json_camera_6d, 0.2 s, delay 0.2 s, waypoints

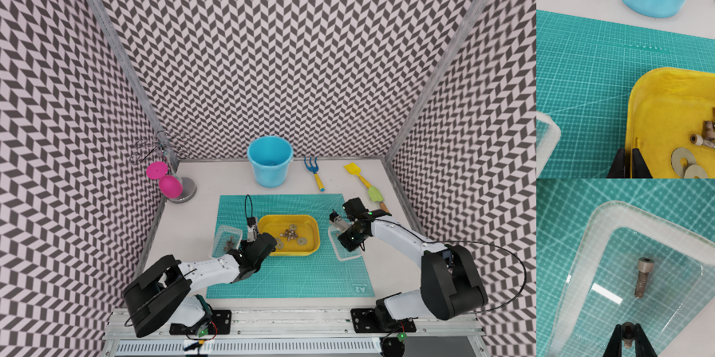R 308 258 869, -5 54 84, 81 -47 35, 12. L -40 229 868, 6 -22 97, 98 -15 -9, 7. Camera 882, -2 -63 -78
{"right": {"position": [0.308, 0.258, 0.869], "rotation": [-0.582, -0.700, 0.415, 0.812, -0.469, 0.347], "gripper": 0.012}, "left": {"position": [-0.040, 0.229, 0.868], "rotation": [-0.165, -0.963, -0.212, 0.985, -0.148, -0.093], "gripper": 0.007}}

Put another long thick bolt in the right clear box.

{"right": {"position": [0.308, 0.259, 0.869], "rotation": [-0.574, -0.705, 0.416, 0.817, -0.458, 0.351], "gripper": 0.022}, "left": {"position": [-0.041, 0.230, 0.868], "rotation": [-0.169, -0.960, -0.223, 0.984, -0.152, -0.090], "gripper": 0.002}}
